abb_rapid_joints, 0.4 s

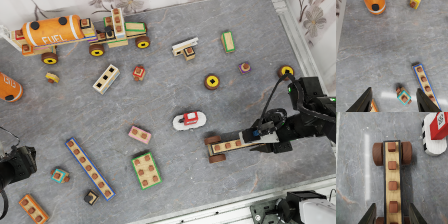R joints -10 82 47 -61 -32 -99, 209 -250 84, 0 53 -85, 100 -4 -2, 47. L joints 11 70 54 -44 4 5, 296 359 155, 49 5 -87, 10 -99 0, 65. Camera 162 7 759, 26 -6 -96, -22 -98 0
T_ROB_R: MoveAbsJ [-9.6,81.7,47.2,-60.9,-32.0,-98.7], vmax, fine, tool0;
T_ROB_R: g_MoveTo 46.6;
T_ROB_L: MoveAbsJ [11.4,70.2,53.6,-43.9,3.5,5.4], vmax, fine, tool0;
T_ROB_L: g_MoveTo 64.8;

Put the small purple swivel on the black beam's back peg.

T_ROB_R: MoveAbsJ [-9.5,81.3,47.7,-61.0,-32.7,-99.0], vmax, fine, tool0;
T_ROB_R: g_MoveTo 47.5;
T_ROB_L: g_MoveTo 65.4;
